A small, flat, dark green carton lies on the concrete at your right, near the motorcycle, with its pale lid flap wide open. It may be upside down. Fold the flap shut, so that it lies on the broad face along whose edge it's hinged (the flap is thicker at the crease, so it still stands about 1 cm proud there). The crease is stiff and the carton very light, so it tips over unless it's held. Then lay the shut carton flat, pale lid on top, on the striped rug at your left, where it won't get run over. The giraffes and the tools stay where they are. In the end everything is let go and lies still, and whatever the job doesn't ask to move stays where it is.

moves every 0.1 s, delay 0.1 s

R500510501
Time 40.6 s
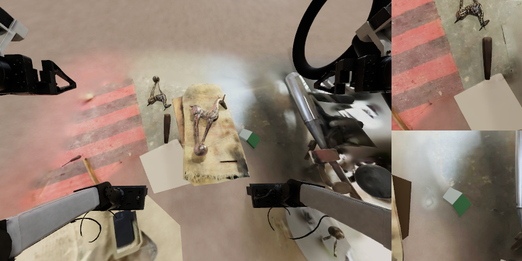C569 R589569308497589545600501505094 L414568306501588547600499500095

R500521503499499499500
R500533505497497498500
R500535509498495497500
R501533511499494496500
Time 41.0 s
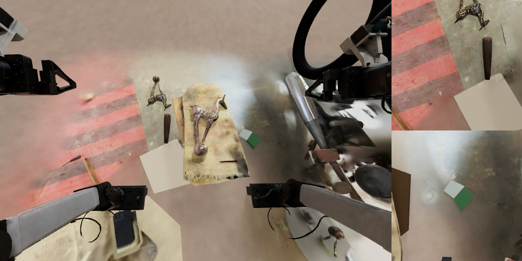C569 R589578308496592539600502506094 L414568306501588547600499500095

R500533512499492495500
R500534513499491494500
R500537514497491494500
R501527512498493495500
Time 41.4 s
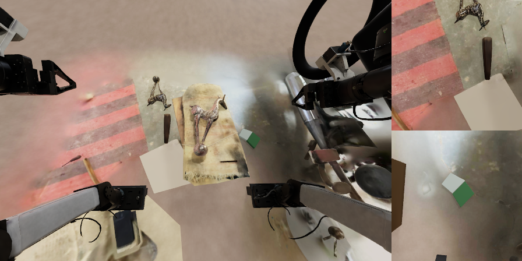C569 R588589309495594535599501511094 L414568306501588547600499500095

R501528513498493495500
R501531512498492495500
R500540512496491495500
R500531510496492496500
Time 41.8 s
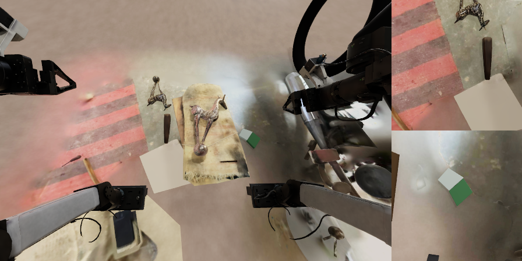C569 R588602311497596529598498518094 L414568306501588547600499500095

R501530511497492496500
R500531512497491495500
R499540512495490495500
R499532509495492496500
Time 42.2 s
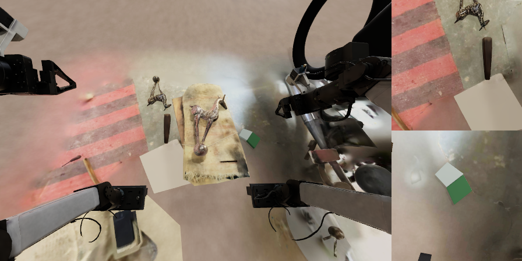C569 R588613314498597523597496525094 L414568306501588547600499500095

R500532509496492496500
R501532510497492496500
R499541510495491495500
R499533507495492496500
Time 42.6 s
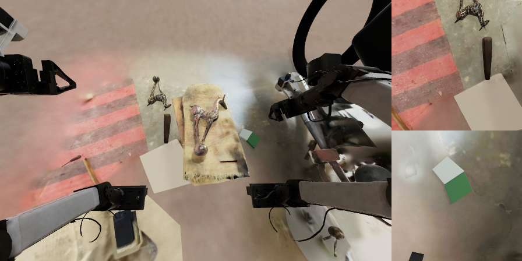C569 R588624316499598517595495532094 L414568306501588547600499500095

R499533508495492496500
R500533510496491496500
R500542510494490496500
R499534505494492497500
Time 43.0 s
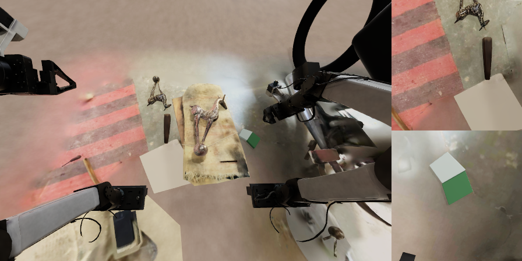C569 R587635318501599512592494538094 L414568306501588547600499500095

R499533505494492497500
R499534506495491497500
R499542507493490496500
R500532506494492497500
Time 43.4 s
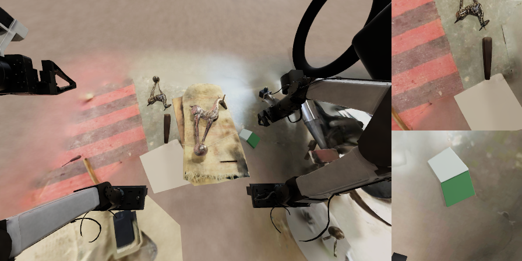C569 R587647320503600505589495545094 L414568306501588547600499500095

R500531508495492497500
R501530512496491497500
R500539512495490496500
R500531507495491497500
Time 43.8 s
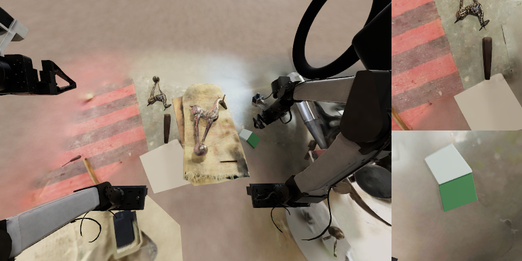C569 R587659322505600499586496551094 L414568306501588547600499500095

R500531505494491497500
R501532507494491497500
R501540508493490497500
R500533501493492498500
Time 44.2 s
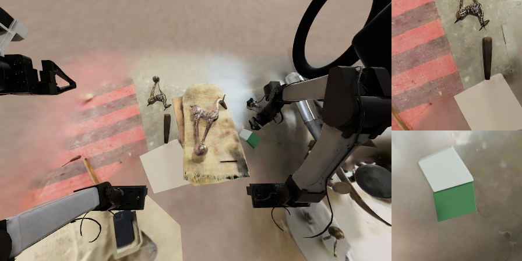C569 R587670324507600495582497557094 L414568306501588547600499500095

R500530498493493498500
R501525499495494498500
R501526501496494498500
R501526497495494498500
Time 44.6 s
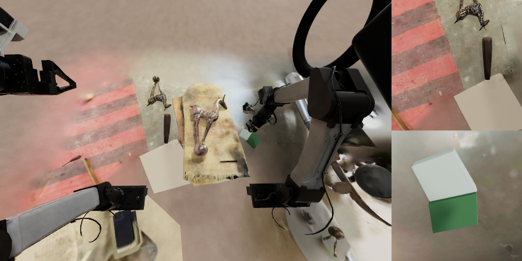C569 R587679325509599490579499561094 L414568306501588547600499500095

R501522496495495498500
R500518498496496499500
R500514498497497499500
R500512496497497499500
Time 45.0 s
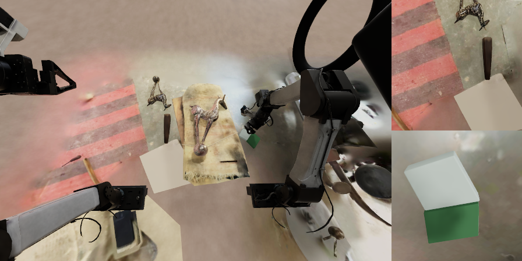C569 R588686325510599488578499563094 L414568306501588547600499500095

R500512495496498499500
R500513494496498499500
R500513494496498500500
R500510493497498500500
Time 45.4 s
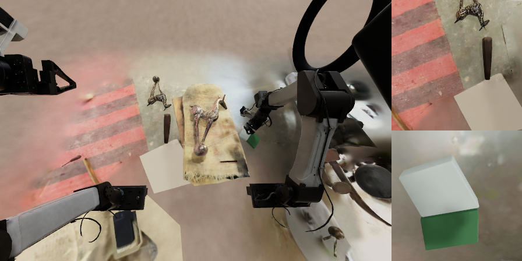C569 R588689325511599488577499563094 L414568306501588547600499500095

R500507494497498500500
R500505494497498500500
R500505493496498500500
R500505492496498500500
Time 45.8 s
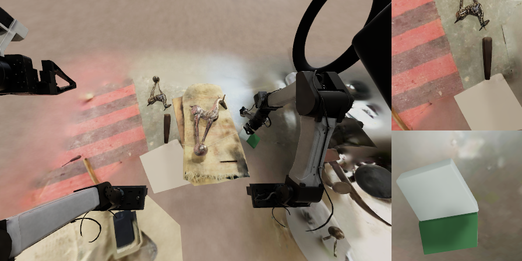C569 R588690325511599489577499564094 L414568306501588547600499500095

R500505492496498500500
R500505492496498500500
R500505491495499500500
R500505491495499500500
R500504492496499500500
R500502493496499500500
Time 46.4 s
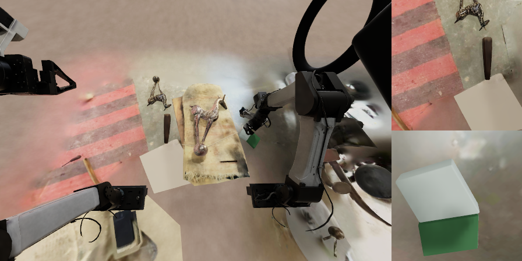C569 R588691325511599489577499564094 L414568306501588547600499500095

R500501493496499499500
R500501493496499500500
R500501493496499500500
R500501493496499500500
R500501493496499500500
R500501493496499500500
R500501493497499500500
R500501493
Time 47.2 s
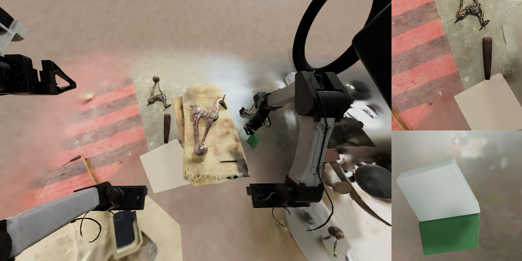C569 R588691325511599488577500564094 L414568306501588547600499500095

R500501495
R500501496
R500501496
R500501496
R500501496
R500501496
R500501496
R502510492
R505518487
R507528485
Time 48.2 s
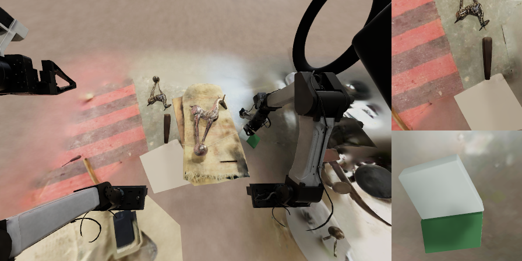C569 R588692323511598486576501565094 L414568306501588547600499500095

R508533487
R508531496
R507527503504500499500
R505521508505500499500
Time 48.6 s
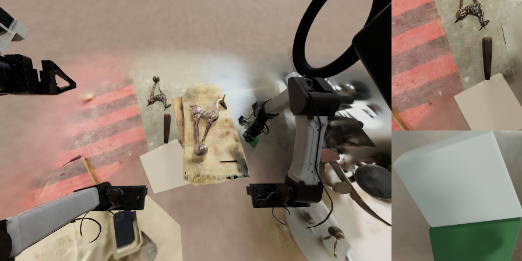C569 R590702316511598482576504565094 L414568306501588547600499500095

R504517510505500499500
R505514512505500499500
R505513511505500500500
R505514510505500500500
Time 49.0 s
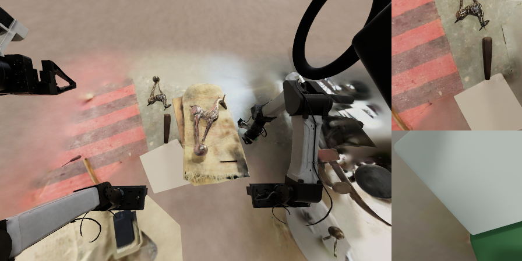C569 R590707315511598481575504566094 L414568306501588547600499500095

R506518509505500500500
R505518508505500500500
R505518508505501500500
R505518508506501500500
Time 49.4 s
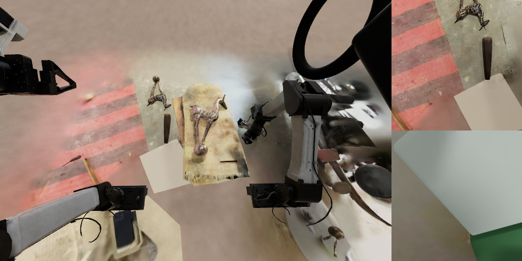C569 R590707315511597480575505566094 L414568306501588547600499500095

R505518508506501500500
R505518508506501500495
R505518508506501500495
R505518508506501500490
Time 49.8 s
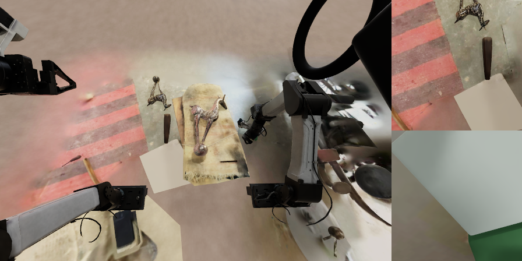C569 R590707315512597480575504566091 L414568306501588547600499500095

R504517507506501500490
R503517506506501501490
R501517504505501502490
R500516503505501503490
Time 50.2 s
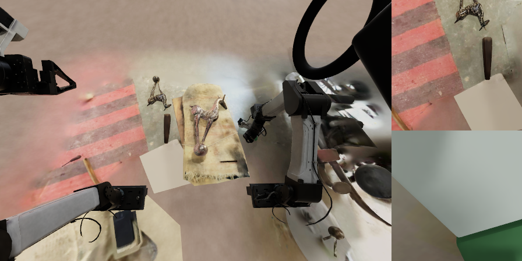C569 R592707316515597482575501566076 L414568306501588547600499500095

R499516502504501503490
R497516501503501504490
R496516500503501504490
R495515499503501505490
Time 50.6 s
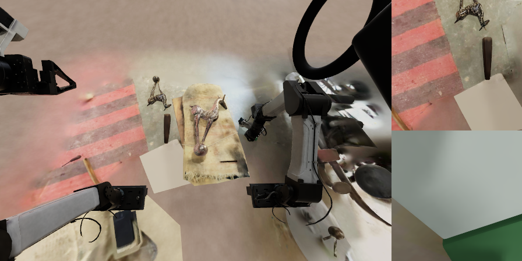C569 R593708317516597483575499566063 L414568306501588547600499500095

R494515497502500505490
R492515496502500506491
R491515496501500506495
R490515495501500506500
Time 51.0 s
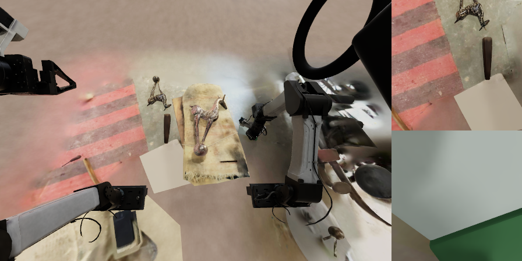C569 R594708319518597485575496566049 L414568306501588547600499500095

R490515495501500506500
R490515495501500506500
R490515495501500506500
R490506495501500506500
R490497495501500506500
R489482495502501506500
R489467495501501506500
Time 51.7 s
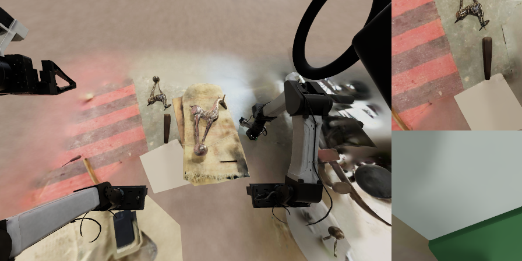C569 R594708318517597486575496566048 L414568306501588547600499500095

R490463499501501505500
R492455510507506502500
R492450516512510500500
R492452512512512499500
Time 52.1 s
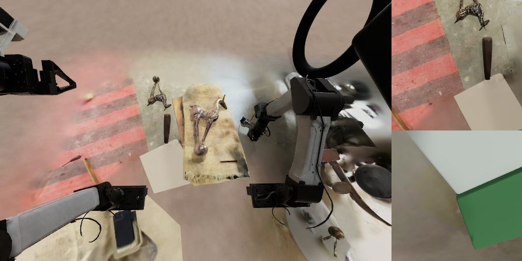C569 R593699314515598485576499564048 L414568306501588547600499500095

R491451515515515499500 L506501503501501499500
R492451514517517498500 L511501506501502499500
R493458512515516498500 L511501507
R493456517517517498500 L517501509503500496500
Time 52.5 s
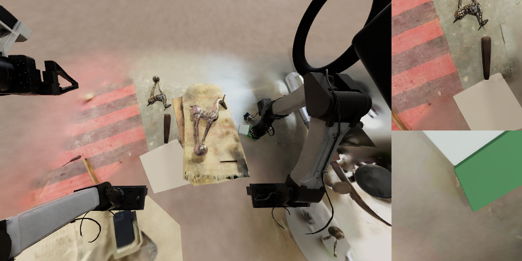C569 R591685314516598492583491555048 L415569307502588547600498499095

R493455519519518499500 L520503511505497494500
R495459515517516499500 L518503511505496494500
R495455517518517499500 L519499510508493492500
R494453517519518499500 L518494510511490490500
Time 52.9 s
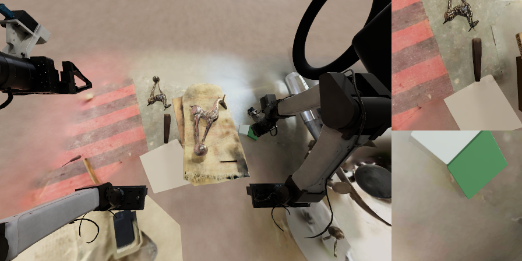C569 R588674315516599502590485541048 L421572310506588547600494499095

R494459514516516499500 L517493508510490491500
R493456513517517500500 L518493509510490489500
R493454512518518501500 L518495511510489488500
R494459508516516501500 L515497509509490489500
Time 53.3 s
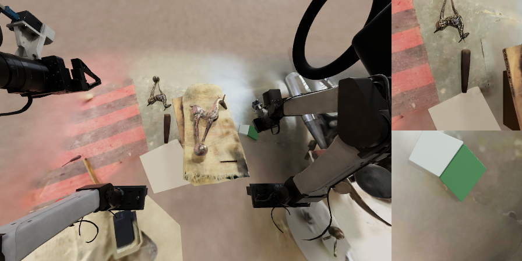C569 R586663317517598512594480527048 L426574312509584553599486506095

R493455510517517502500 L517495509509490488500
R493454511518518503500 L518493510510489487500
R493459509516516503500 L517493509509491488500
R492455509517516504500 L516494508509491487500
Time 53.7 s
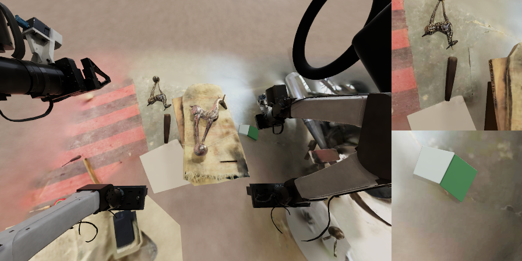C569 R584653317518596520597479513048 L431576313512581557596477513095

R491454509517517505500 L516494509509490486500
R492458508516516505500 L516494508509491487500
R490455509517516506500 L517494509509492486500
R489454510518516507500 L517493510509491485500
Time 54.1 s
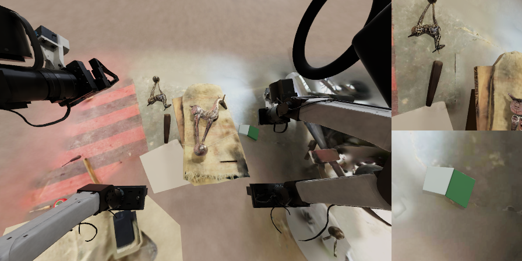C569 R581640319517593531598483496048 L436578315516576563591464520095

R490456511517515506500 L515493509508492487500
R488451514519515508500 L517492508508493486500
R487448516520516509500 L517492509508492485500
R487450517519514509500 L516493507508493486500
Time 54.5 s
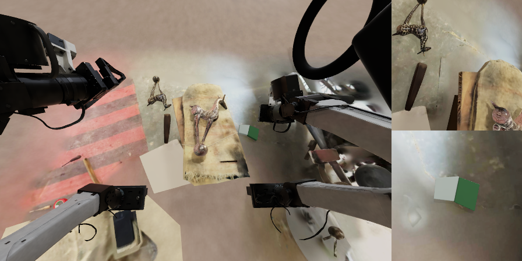C569 R577631318516591538598490484048 L441580317520572567585453525095

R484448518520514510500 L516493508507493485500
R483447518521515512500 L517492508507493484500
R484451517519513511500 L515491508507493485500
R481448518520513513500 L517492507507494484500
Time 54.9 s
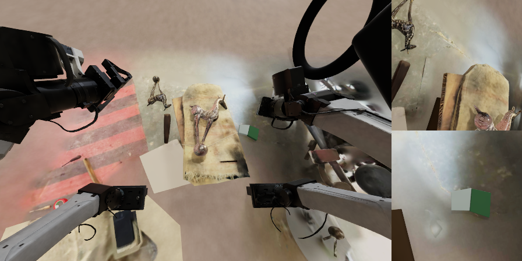C569 R572620320513587547596500473048 L445583318524567570577443529095

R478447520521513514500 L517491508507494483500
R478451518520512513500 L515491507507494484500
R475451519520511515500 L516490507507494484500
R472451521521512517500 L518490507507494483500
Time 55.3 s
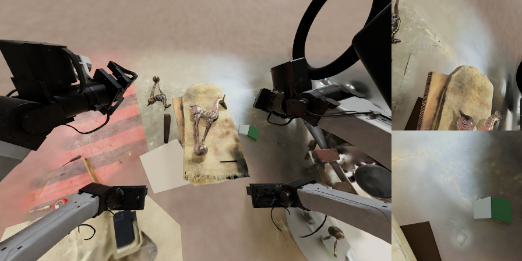C569 R566612323509583555594512467048 L449585319528563572568434532095

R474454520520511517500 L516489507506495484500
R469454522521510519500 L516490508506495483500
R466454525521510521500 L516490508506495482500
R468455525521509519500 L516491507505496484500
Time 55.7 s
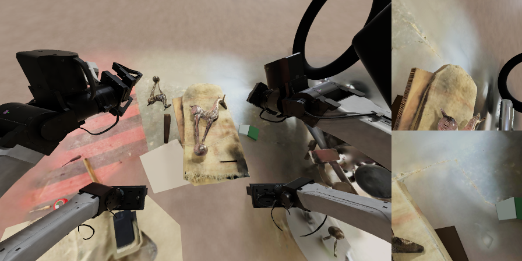C569 R556606325503579562588527461048 L454587321532557575555424534095

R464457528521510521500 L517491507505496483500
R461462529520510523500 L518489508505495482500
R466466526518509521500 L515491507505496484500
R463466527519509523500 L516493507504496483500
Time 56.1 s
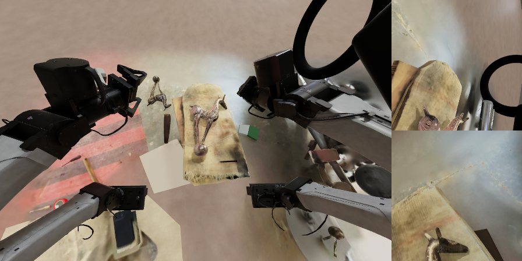C569 R545602328495573568581543460048 L458588322537552577543417535095

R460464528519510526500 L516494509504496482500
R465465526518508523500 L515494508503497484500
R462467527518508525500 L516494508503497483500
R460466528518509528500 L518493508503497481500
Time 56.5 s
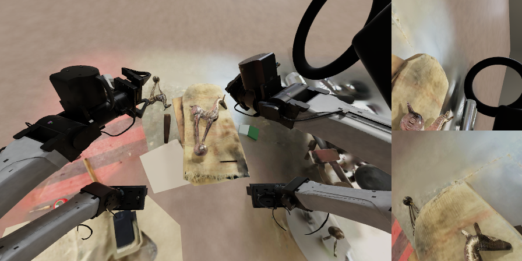C569 R535602332488567573571557459048 L462590323540546579529412537095

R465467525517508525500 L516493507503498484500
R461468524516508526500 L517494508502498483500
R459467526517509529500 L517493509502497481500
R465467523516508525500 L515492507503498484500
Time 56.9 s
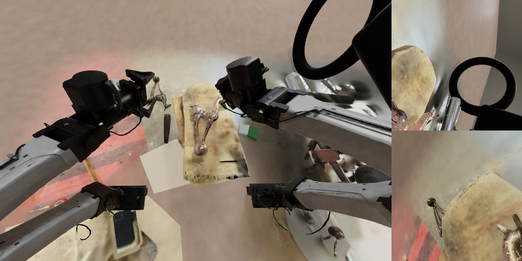C569 R525603335482561577558570458048 L466592325544541580516409538095

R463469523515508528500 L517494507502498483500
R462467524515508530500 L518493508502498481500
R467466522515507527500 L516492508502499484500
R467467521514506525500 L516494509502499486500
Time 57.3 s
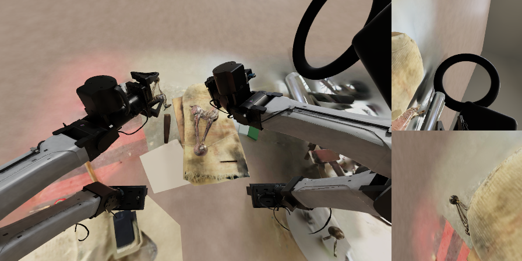C569 R515605339476555580543580458048 L470595326547536581502408540094

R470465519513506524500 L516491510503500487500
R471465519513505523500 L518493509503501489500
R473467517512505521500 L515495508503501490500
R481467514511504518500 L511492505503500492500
